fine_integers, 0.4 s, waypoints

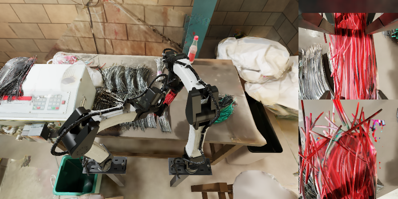R 354 -126 154, 7 -5 -100, -64 -77 -1, 42. L 284 -72 142, 57 -48 -66, -63 -77 1, 53. Camera -187 -4 877, 56 0 -83, 1 -100 1
35430,-12597,15404,29336,-10528,1287,4150,28432,-7186,14159,24801,-8790,11066,5268

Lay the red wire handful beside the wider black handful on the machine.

35428,-12544,15400,29377,-10439,1222,3080,28409,-7297,14222,24709,-8815,11051,2171
